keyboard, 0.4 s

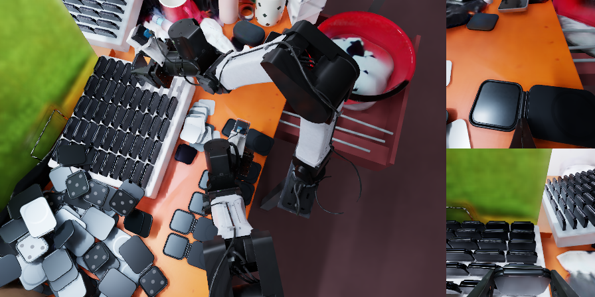R -208 633 420, -90 35 25, 27 1 96, 58. L 46 759 253, 29 59 76, 93 0 -36, 0. Camera 770, 0 96 29, 100 0 0

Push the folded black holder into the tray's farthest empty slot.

R> f10 x11 L> a2 r19 s3
